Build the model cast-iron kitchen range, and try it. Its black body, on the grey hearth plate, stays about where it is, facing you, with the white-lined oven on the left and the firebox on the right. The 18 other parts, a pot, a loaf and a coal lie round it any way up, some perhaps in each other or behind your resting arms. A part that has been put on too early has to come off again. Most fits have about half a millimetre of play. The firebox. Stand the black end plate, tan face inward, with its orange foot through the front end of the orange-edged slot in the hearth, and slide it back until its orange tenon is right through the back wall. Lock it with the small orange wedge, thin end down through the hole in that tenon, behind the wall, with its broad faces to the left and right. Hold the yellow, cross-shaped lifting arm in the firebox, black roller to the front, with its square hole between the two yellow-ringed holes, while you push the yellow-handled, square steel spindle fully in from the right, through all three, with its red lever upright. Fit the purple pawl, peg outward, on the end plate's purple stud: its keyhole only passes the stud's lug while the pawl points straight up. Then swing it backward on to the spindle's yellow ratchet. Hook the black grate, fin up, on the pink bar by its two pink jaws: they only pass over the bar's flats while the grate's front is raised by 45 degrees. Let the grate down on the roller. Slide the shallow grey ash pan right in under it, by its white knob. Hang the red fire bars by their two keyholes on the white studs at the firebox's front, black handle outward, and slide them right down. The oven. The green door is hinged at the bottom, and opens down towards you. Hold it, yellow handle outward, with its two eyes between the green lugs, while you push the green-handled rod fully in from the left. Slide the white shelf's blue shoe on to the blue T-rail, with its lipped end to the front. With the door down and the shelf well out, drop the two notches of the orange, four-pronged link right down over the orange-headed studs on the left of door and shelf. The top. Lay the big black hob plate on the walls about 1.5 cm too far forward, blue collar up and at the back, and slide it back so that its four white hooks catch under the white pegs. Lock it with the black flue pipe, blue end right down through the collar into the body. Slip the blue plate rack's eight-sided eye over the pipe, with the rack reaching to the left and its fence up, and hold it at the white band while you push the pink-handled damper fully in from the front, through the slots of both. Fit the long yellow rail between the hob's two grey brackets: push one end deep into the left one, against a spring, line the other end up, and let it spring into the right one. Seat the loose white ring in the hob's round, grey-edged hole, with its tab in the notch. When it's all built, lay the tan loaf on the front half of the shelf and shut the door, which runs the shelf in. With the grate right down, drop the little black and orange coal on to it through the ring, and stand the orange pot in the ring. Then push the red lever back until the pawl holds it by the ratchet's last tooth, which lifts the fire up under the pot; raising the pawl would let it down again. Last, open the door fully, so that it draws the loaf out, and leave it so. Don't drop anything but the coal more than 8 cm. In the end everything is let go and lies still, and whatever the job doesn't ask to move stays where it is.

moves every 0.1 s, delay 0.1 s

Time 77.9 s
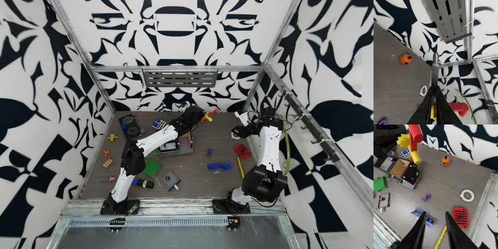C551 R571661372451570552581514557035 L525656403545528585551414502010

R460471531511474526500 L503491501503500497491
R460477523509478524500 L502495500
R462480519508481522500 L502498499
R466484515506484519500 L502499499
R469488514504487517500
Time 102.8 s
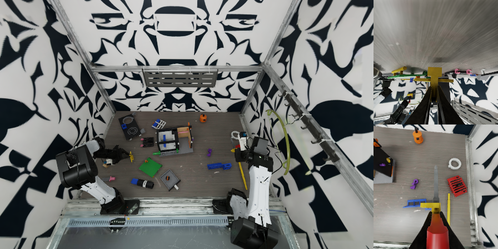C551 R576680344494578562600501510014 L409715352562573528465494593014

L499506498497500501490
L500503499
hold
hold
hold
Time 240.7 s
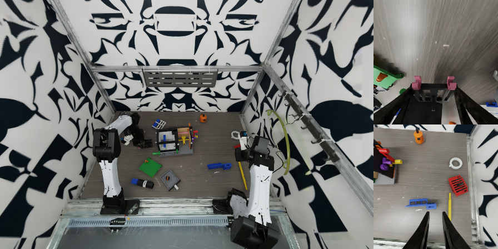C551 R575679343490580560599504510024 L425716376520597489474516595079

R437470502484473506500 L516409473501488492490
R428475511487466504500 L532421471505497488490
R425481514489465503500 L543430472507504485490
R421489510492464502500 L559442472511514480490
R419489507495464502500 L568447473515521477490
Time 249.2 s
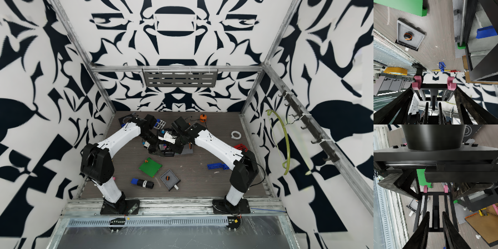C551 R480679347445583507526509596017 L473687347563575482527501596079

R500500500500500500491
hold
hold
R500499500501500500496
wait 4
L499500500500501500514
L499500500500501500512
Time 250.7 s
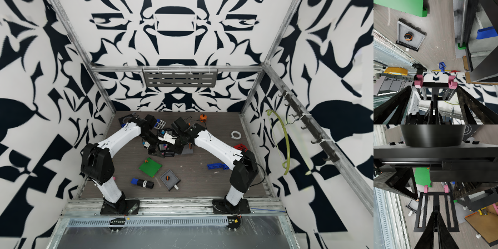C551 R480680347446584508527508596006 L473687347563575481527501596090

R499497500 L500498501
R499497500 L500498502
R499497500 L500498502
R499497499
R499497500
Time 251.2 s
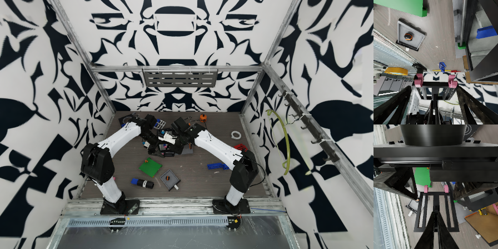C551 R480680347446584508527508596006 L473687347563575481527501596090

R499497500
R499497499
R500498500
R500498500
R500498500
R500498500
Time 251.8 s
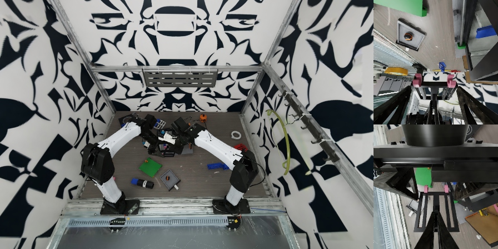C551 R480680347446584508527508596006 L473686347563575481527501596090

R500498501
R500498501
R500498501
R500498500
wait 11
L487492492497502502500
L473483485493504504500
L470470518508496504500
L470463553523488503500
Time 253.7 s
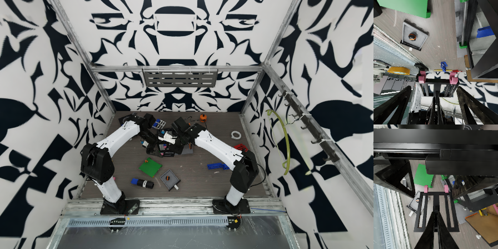C551 R480679347445583508526508596006 L470683347562576480529502596090

R513496500490516495495 L479457554533486501500
R527491500480531490496 L486451542537487500500
R530483508477543491496 L491460516529491500500
R531485515477548492496 L492471500520493500500
R530498520477549492496 L494490497510495500500
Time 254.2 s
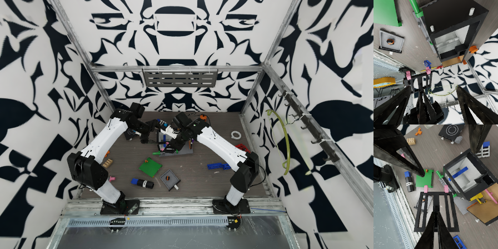C551 R483669348447584512549518586006 L463667359564576512517470594090

R529507522477549492496 L496500502505496501500
R528513521479546493496 L498501506504497501500
R527514521481544494495 L498499506504497501500
R525516519483540495495 L498499505504497501500
R523517519485537495496 L499499505504497500500
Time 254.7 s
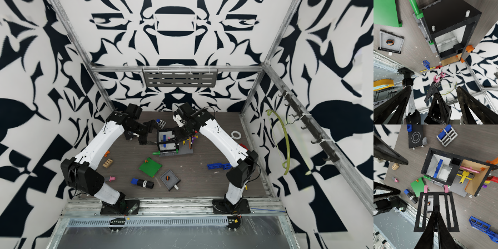C551 R492664357456587522584532544006 L462667358563576516515467593090

R521520517487533495495 L499498503503498500500
R519521515488530495496 L499496501503499500500
R518521514490527495495 L500495500
R517521515491525495495 L500496500
R515521515492522496495
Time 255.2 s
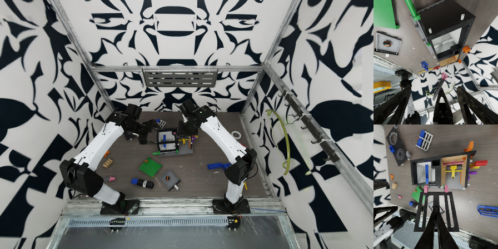C551 R497664362463589526593536508006 L462666359562576520513465593090

R514522515493520496495
R511523516495515496495
R507525517496510496495
R506532518496507494495
R507539518494505493495
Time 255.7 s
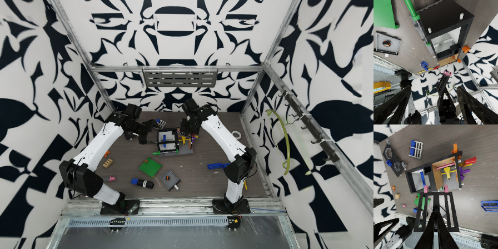C551 R500666366466589529592538490006 L462666359562576520513464592090

R507536513494504493495
R507531508494503493495
R505524504496502494495
R505521503496502494495
R505521503496502494495
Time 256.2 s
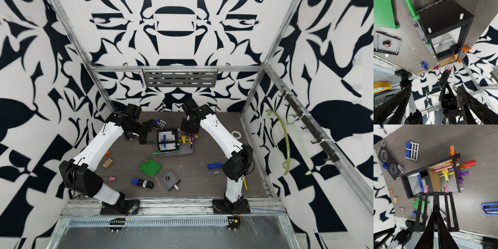C551 R500670369468590528592537487006 L462666359562576520513464592090

R505521502496502494495
R505520502496502495495
R504514501497502496495
R503506501
hold
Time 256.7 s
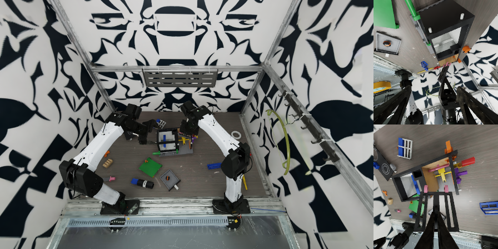C551 R501675369472593525594532485006 L462666359562576520513464593090

hold
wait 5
R501501501501501500495
R501503503502502501495
R502505504502503501495
R501504506502502502495
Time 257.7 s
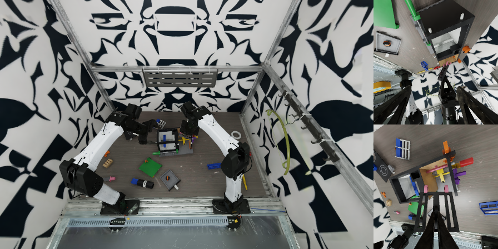C551 R502677370474593525594531483006 L462666359562576520513465593090

R499500508503501502495
R497499509503500502495
R497500506502499502495
R497503507
R497505508
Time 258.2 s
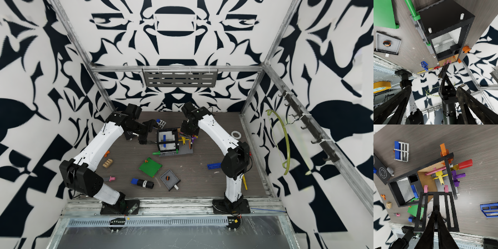C551 R502678371474593526593531481006 L462666359562576520513465593090

R496507508
R495509507
R494509508
R495510508
R496510509
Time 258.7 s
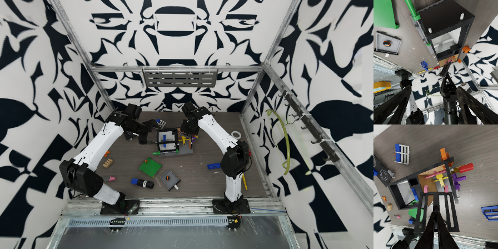C551 R502680374474593527593532481006 L462666359562576520513465593090

R496508508
R496508508
R496509508
R496510508
R496509507
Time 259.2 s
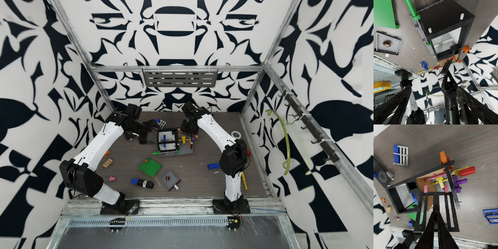C551 R502682376474593527593532480006 L462666359562576520513465593090

R496510507500498500495
R497511507
R497512508
R497510507
R497507505
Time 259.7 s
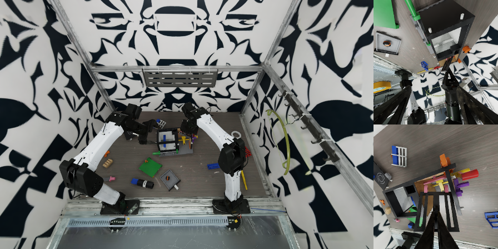C551 R502685378474593527593532480006 L462666359562576520513465593090

R497505504
R498505502
R498505502
R498505502
R498505502
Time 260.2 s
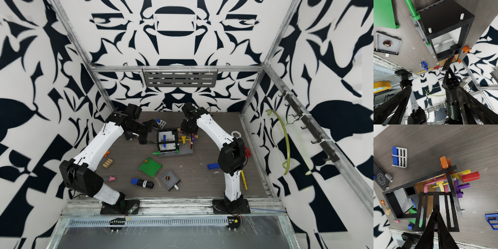C551 R502685379474592527593532480006 L462666359562576520513465593090

R498504500
R498502500
hold
hold
hold
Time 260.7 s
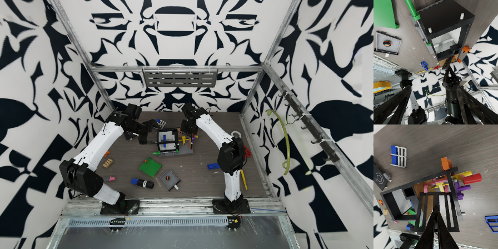C551 R502687379474593527593532482006 L462666359562576520513465593090

R500500498500497496495
R501501496500494493495
R503501496500491490495
R505499495500490488495
R505497495501489485495
R505497496502487483496
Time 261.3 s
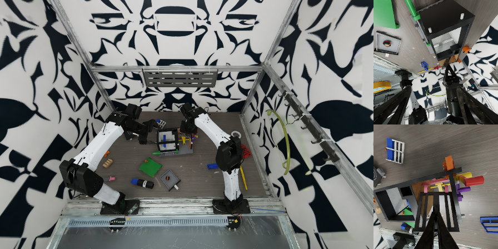C551 R501688379477594524596526489006 L462666359562576520513465593090

R503496498502488484495
R502496499502488485496
R502496498502491488496
R500496497502491489495
R498496497502491490495
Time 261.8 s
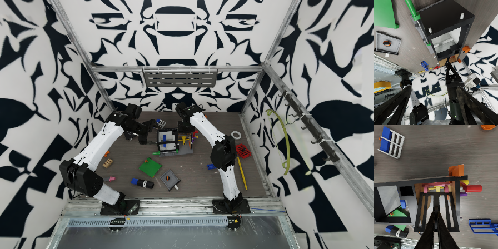C551 R500688381487596525599513504006 L462666359562576520513465593090

R498496498502492491496
R500497498501495493495
R501496497501497495496
R500496496500498497495
R500496496
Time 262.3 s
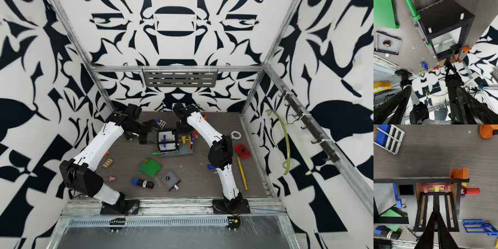C551 R499688381491596525599506511006 L462666359562576520513465593090

R500496497
R500496497
R500498498
hold
hold
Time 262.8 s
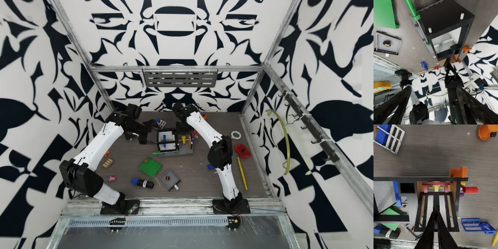C551 R499687381493596526599504512006 L462666359562576520513465593090

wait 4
R502501503
R503502505500502500496
R503502505
R503504507
R502505507
R502503506
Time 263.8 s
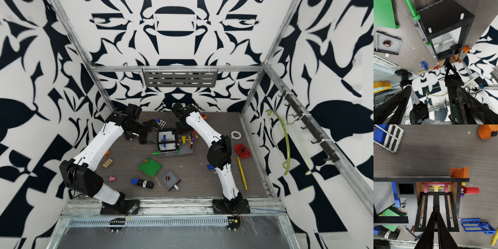C551 R499688381494597525599503512006 L462666359562576520513465593090

R502502505
R502502504
R502502504
R502502504
R502502504
R502502504
R502502504
R502502503
R501502503
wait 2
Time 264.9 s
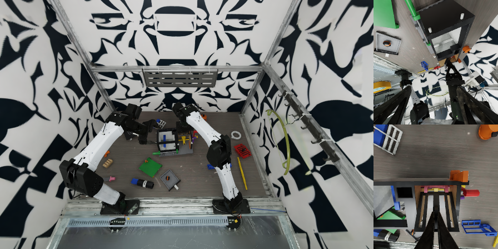C551 R500689383493597525599504511006 L462666359562576520514465593090

R501498497
R501498497
R501498498
R501498498
R500498498
R500498498
R500498498
R500498498
R501498498
R501498499
R501498499
R501498499
R501498499
R501500500
R500502502
R500504504
R499505505
R499505505
R499505505
R499505505
R499505505
R499505505
R499505505
R499505505
R500504504
R500502503
R500502501
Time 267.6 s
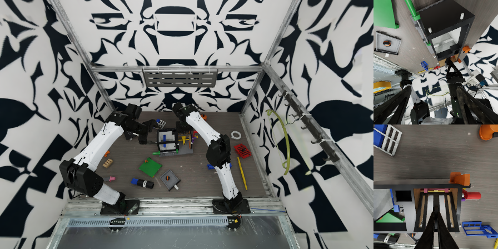C551 R499690384493597525599504511006 L462666359562576520514465593090

hold
hold
R501502500
R501502500
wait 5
R500500500
hold
hold
hold
R499500500504500500496
R497500500509501500496
R498501502513501500496
R497500504516502500496
R497501502519502501496
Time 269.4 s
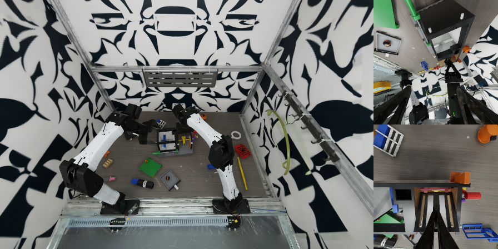C551 R499691383493595531599503512006 L462666359562576520514465593090

R498502500522503502496
R498503499525502503496
R497503500526502503496
R497502501527502503496
R497502501526502504496
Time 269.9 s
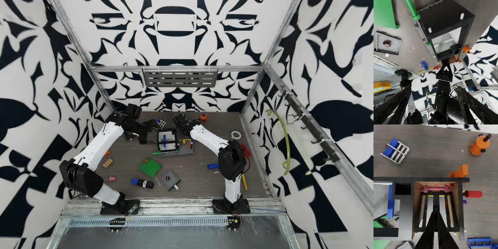C551 R500693380491584553599502513006 L462666359562576520514465593090

R498503500526502504496
R499503499526502503496
R499503499526501503496
R499503499526501503496
R500503500525501503496
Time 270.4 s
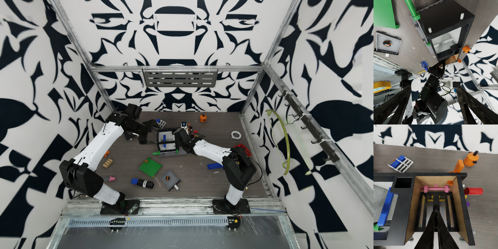C551 R500697378489565575599502513006 L462666359562576520514465593090

R500503500525501502495
R500503500525500502496
R500504500525500502495
R499505500523500503496
R498504500520500503495
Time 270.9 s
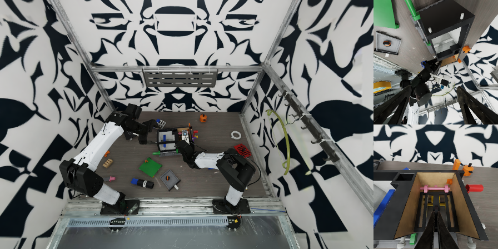C551 R500701377487540591599502514006 L462666359562576520514465593090

R498504499516499503496
R498501500511499502496
R498501500509499502496
R498503499509499501495
R497504499509499502495
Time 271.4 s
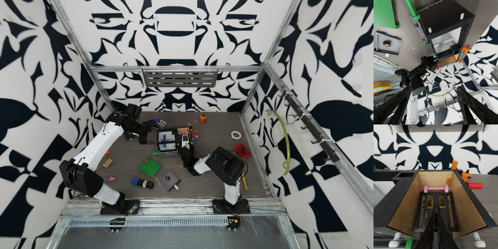C551 R500704377486524596599502514006 L462666359562576520514465593090

R497505499510498502495
R497504499507498501495
R498502499504498500495
R498501499
R498501498
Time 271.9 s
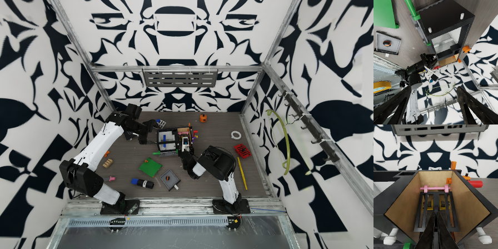C551 R500706377486513598599503514006 L462666359562576520514465593090

R497501498
R497501498
R498501498
R498500499
R498501498
R499502499
R501503499499500499495
R501503499
R501503499
R501503499
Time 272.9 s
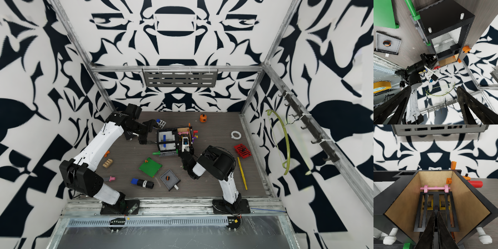C551 R500706377486513598599503514006 L462666359562576520514465593090

R501503499
R501503499
R501503499
R501503499
R501503499
R501503499499500499514
R501503499499500499514
R501502499499500499512
R497497497
R496494497
R497494498
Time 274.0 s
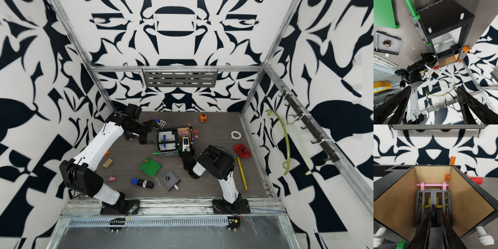C551 R501708377487516598599500513018 L462666359562576520514465593090

R498494498
R498494498
R498494498
R498494499
R498493499
R499494500
R499495500
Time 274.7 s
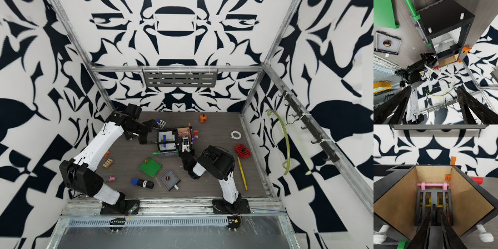C551 R501708377487516598599500513018 L462666359562576520514465593090

R500497500
R500499500
hold
hold
R507499490500504500500 L488495500512512507500
R514498479500507500500 L475490501525524513500
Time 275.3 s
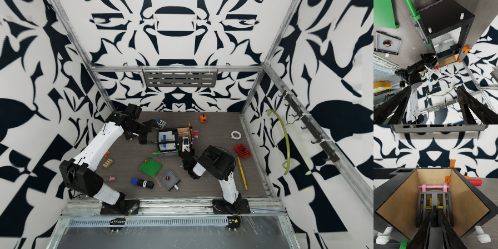C551 R501707377487514598599501513018 L462666359562576520515464592090

R508507462495500493500 L456498500533530519500
R500517453491492486500 L439510499537530523500
R490518453488484481500 L431524489535529526500
R485516456486478479500 L432532483533530528500
R483514465486475478500 L438533483532531530500
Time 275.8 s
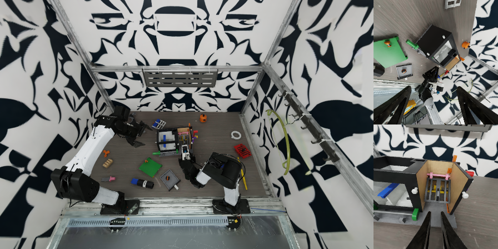C551 R500707361480521596597493522018 L445669358554579528549443566090

R481516469485473476500 L441532485531532530500
R482525472484472474500 L445527486530532531500
R482531471482470472500 L447522487529532532500
R481532467481467471500 L450514488528531534500
R480530463479464472500 L451508488526530535500
